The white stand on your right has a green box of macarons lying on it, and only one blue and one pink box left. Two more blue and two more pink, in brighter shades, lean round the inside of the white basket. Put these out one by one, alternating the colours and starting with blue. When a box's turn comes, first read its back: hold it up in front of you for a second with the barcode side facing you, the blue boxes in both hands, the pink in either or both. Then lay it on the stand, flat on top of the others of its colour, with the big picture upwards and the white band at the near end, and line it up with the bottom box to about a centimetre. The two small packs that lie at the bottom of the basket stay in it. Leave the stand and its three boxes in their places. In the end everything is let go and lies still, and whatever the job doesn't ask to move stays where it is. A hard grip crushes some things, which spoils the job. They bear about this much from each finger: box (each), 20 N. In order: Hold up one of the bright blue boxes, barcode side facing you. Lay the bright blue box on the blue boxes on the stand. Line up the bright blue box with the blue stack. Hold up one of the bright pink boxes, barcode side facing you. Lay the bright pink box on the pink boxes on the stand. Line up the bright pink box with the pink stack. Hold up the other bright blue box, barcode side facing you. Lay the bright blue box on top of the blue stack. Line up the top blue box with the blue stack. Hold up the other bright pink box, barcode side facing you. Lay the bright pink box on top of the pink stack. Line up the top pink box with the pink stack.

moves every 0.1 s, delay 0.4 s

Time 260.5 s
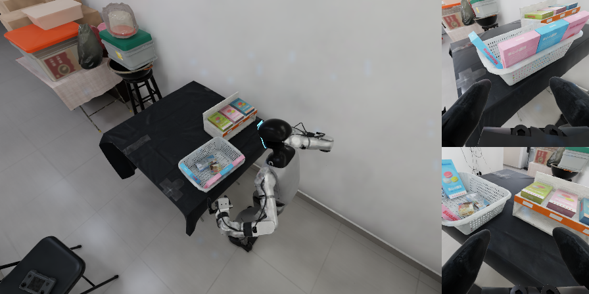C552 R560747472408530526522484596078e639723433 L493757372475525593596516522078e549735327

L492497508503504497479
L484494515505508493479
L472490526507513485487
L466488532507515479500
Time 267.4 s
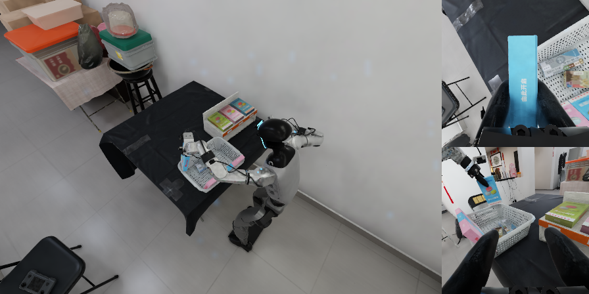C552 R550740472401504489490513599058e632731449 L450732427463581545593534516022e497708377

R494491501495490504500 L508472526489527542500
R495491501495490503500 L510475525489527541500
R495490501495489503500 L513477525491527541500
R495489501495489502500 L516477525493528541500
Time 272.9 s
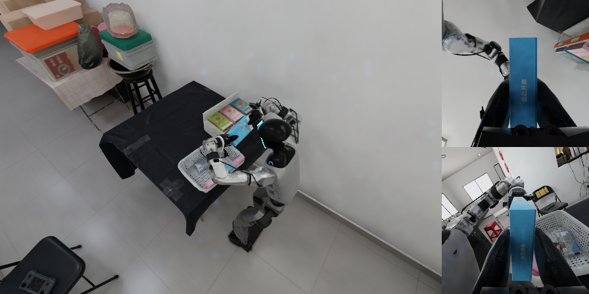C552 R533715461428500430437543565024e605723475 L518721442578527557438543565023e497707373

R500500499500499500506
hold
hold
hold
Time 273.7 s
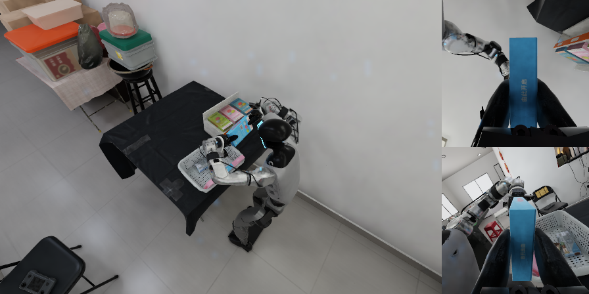C552 R533715461428500430437543565024e605723475 L518721442578527557437543565023e497707373

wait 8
L500500500500500500525
L500500500500500500525
R499499502 L499500499500500500516
R498499504
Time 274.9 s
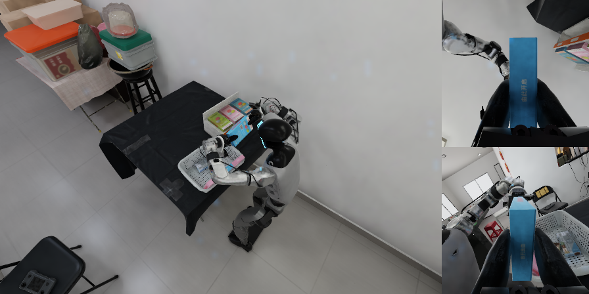C552 R533715461429500430437543565024e605723475 L518721442578528557437543565023e497707373

R498499504
R498500503
R499500502
L491498494500500500511
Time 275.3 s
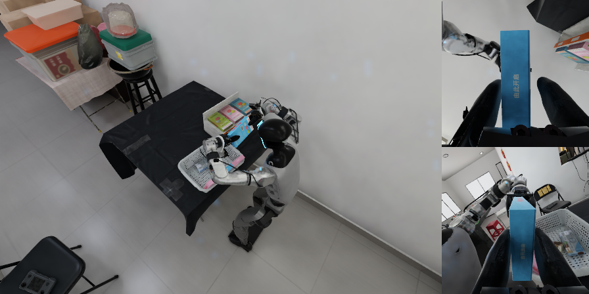C552 R533715460430500428436544563024e605723475 L518721443578527556438543565046e497707374

L483495488500500500511
L476494483499499501507
L473494481
R497502508506505501500 L475495482
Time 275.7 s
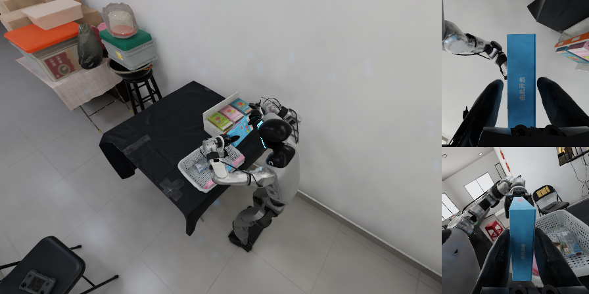C552 R533715461429500429436543564024e605723475 L518721442579526556439543566050e497706373

R494506517512510501500e500503500 L478496485
R490510533523518501500e502499499 L484498489
R488511544531523502500 L488499492
R487514554538526501500 L493501495
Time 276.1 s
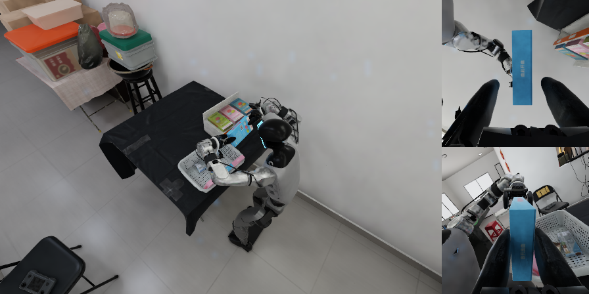C552 R533715461429501430437542565024e605723475 L510717436578526557438543566057e498705371

R488515558541526502500 L496502498
R491516561543525501500 L498502499
R494517562544525500500 L498503500
R499517563546524500500 L499503500
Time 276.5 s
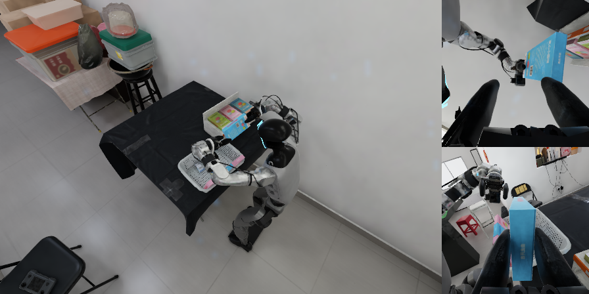C552 R529719474414519452455517588024e606722475 L506716433578526557438543566057e498704371

R503518563546523499500 L500502500e502494500
R509519561547521499500 Le502494500
R513520560547520499500
R522525557548519498500 L500502500
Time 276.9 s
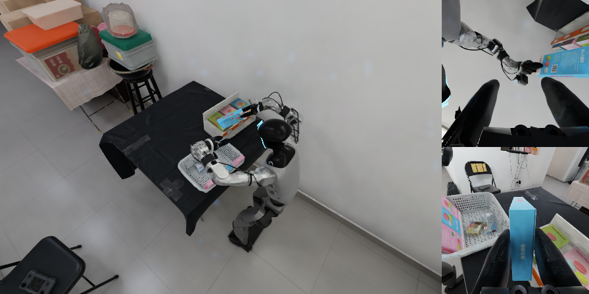C552 R526726495406533493483471594024e608722474 L505716433578526557438543565057e498704371

R528526554548518497500
R536528546546515495500
R539528540544513494500
R537524529537510492500
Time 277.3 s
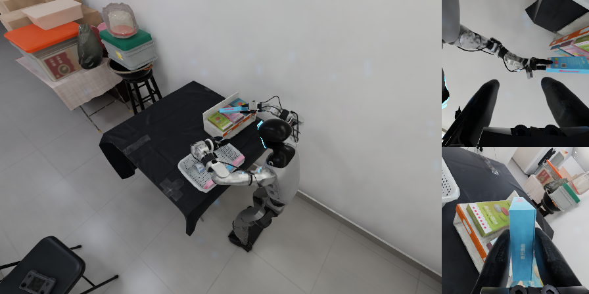C552 R531735516410528534503427568024e610726472 L505717433578528557437543565057e498703371

R532520521530507492500
R524513512522504493500
R518510508515503495500
R509505503509501497500
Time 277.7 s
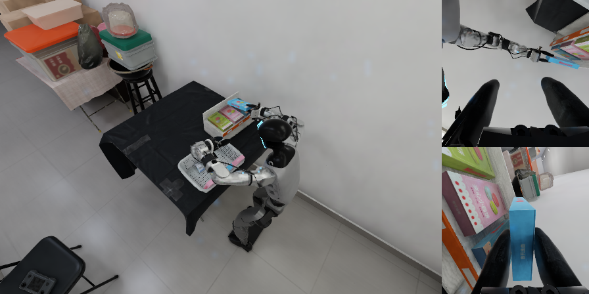C552 R544746531420509559505403523024e611732470 L505717433578527557437544565057e498703371

R504502501504500498500
hold
R500498500
R500498500
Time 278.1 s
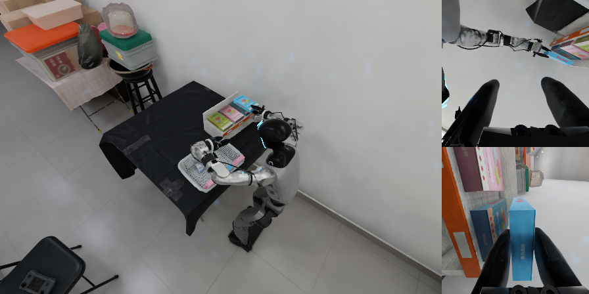C552 R550750534422502563500400503024e611734469 L505717433578528557437543565057e498703371

R500498500
R500497500
R500498500
hold
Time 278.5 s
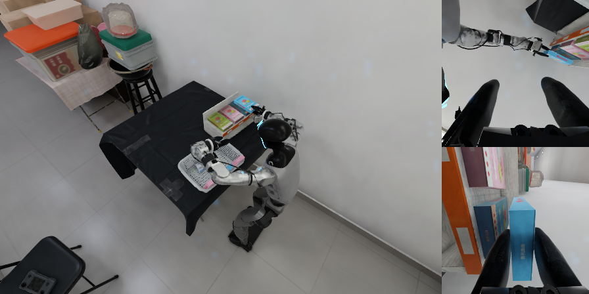C552 R551751534422503563499400503024e611735469 L505717433578528557437543565057e498703371

hold
hold
hold
R500505500
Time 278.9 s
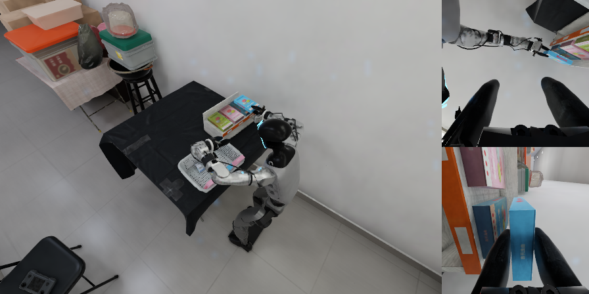C552 R551750534422502563499400502024e611735469 L505717433578528557437543565057e498703371

R500510499
R501515500
R501517499
R500513500
R500510499
R500506499500500500516
R499504499499500501516
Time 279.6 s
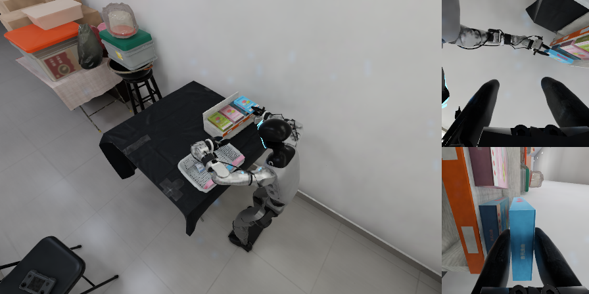C552 R551754534422502563499400501024e611736469 L505717433578528557437543565057e498703371

R499503500499500500511
R499503500
R499503499
R499503499
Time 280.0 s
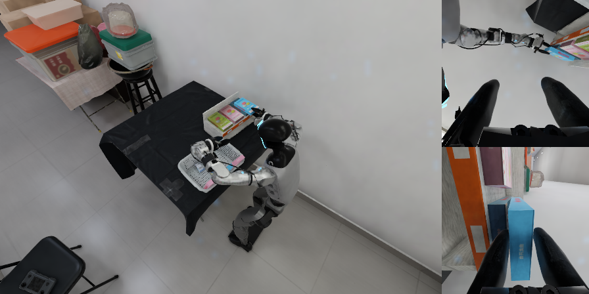C552 R551755534422501563499400500038e610737469 L505717433578528557437543565057e498703371

R499503500
R500502500
hold
hold
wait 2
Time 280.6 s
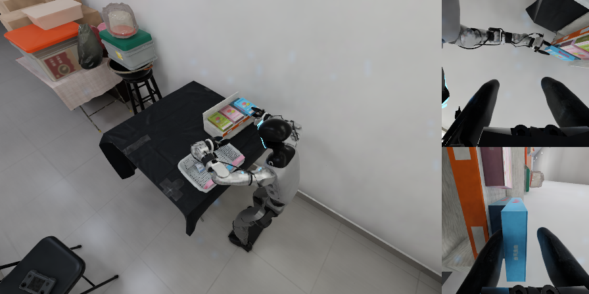C552 R551756534422501563499400501039e610737469 L505717433578528557437543565057e498703371

R508501492 L496502498500494496500
R515501485 L492503497499488492500
R517495480 L487507494496478485500
R515488481502499504500 L485510492494471481500
R508489489488502515500 L482513488491466478500
R502490498474505526500 L483514488489465477500
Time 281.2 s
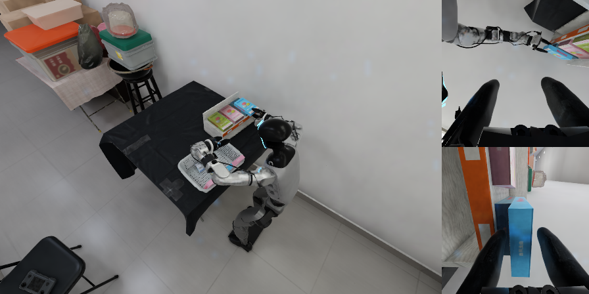C552 R554759531422506563496400503039e613736468 L503717432574525562434545560057e499703368

R499492504459508537518 L484515486487465477500
R501496506452509541518 L484517483485465477500
R501496506449510544510 L486519480483466477500
R501497506448510545500 L487521479482468477500
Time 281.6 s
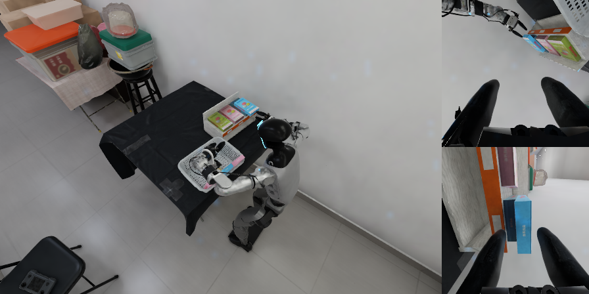C552 R559758527424504564508402516039e619735464 L495721428548519586428564526057e503704356

R501498505450509542500 L489522477481470476500
R501499505453508540500 L490523476480472476500
R497498506466506529500e495510498 L492523473480473476500
R493497507478504520500 L494523472479474475500
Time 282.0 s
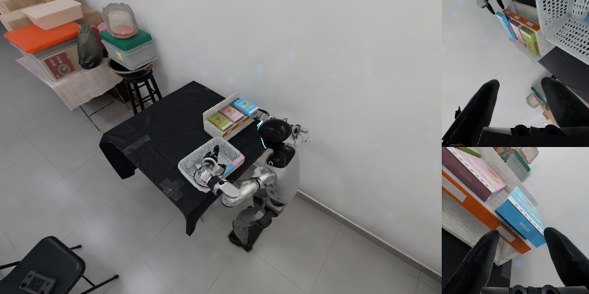C552 R559758528429508570554441561056e619739462 L488726421512529595443580483057e510703345

R489496511490501509500 L496523470479475473500
R487497515496500503500 L497523470479476472500
R487499516 L498522468479476469500
R488500514 L500523467479476467500
